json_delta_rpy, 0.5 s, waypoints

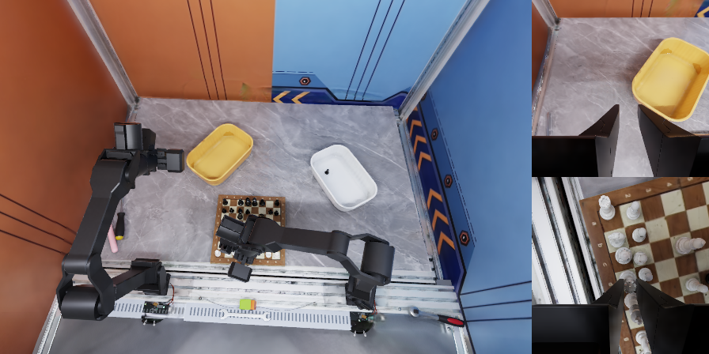R 103 47 58, 6 25 -97, 97 -25 0, 9. L 327 304 235, 67 0 -75, 0 -100 0, 17. Camera -105 -19 940, 47 1 -88, 5 -100 1

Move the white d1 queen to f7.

{"right": {"position": {"x": 0.4, "y": -1.5, "z": 23.6}, "rotation": {"roll": -0.2, "pitch": -0.2, "yaw": -0.6}, "grip": 0.05}, "left": {"rotation": {"roll": 0.1, "pitch": 0.0, "yaw": 0.0}}}
